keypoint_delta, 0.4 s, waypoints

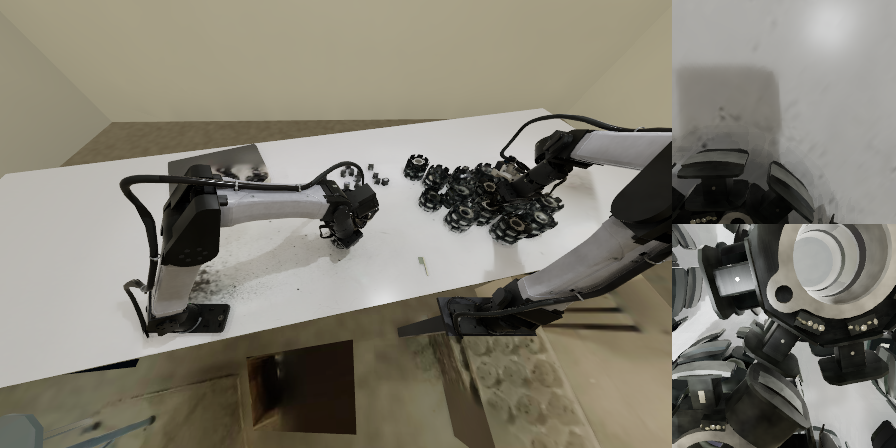R 540 500 401, -1 99 16, 100 0 9, 35. L 32 548 293, 18 97 14, 62 0 -79, 35. Camera 573, -1 84 54, 100 1 0

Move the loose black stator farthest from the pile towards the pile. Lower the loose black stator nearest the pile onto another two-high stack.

R500500500485500498515500501 L500500500508499491493499510
